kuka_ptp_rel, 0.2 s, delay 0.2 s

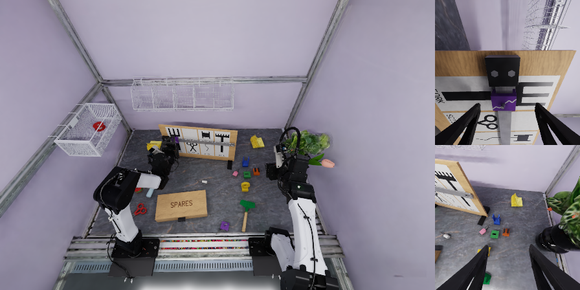R joints -12 51 50 -35 -16 -12, 296 -319 236, 81 12 -57, 14 -99 -1, 62. L joints -19 108 43 66 -12 -89, 482 172 179, 99 -12 2, -2 0 100, 83. Camera -120 -66 886, 63 0 -77, -1 -100 -1

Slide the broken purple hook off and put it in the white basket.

R: PTP_REL {A1 0.20, A2 -0.01, A3 0.02, A4 0.05, A5 0.00, A6 0.09}
L: PTP_REL {A1 0.08, A2 0.38, A3 0.64, A4 -0.24, A5 0.08, A6 0.00}
L: GRIP(83.8)
